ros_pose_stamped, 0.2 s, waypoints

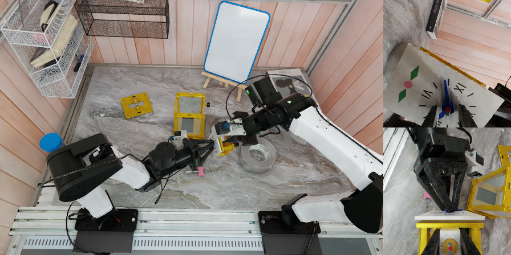R 214 -76 212, 5 62 -78, 94 25 25, 20. L 216 -36 155, 50 -86 -8, 28 7 96, 23. Camera -151 41 839, 54 -2 -84, 1 -100 2
right_pose: {position: {x: 0.2142, y: -0.0763, z: 0.2121}, orientation: {x: -0.545, y: -0.772, z: -0.282, w: 0.169}}
right_gripper: {position: 0.0200}
left_pose: {position: {x: 0.2165, y: -0.0360, z: 0.1553}, orientation: {x: 0.678, y: 0.289, z: 0.079, w: 0.672}}
left_gripper: {position: 0.0233}

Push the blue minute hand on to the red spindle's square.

right_gripper: {position: 0.0000}
left_pose: {position: {x: 0.2165, y: -0.0361, z: 0.1553}, orientation: {x: 0.678, y: 0.288, z: 0.079, w: 0.672}}
left_gripper: {position: 0.0268}
